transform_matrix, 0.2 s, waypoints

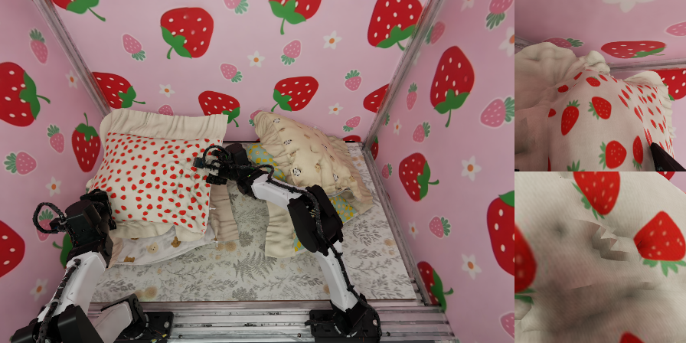R 474 131 183, 53 78 -34, 76 -27 59, 68. L 313 451 186, 82 44 -37, 42 -2 91, 88. Camera -123 -48 876, 63 0 -78, -1 -100 0
right matrix: -0.366 0.763 0.532 0.474 0.573 -0.266 0.776 0.131 0.734 0.589 -0.340 0.183; gripper: 0.068
left matrix: -0.391 0.422 0.818 0.313 0.898 -0.021 0.440 0.451 0.203 0.906 -0.371 0.186; gripper: 0.088

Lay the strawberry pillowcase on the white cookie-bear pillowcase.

right matrix: -0.328 0.803 0.497 0.462 0.598 -0.230 0.767 0.126 0.731 0.549 -0.405 0.137; gripper: 0.069
left matrix: -0.404 0.447 0.798 0.306 0.868 -0.087 0.488 0.449 0.288 0.890 -0.353 0.182; gripper: 0.048
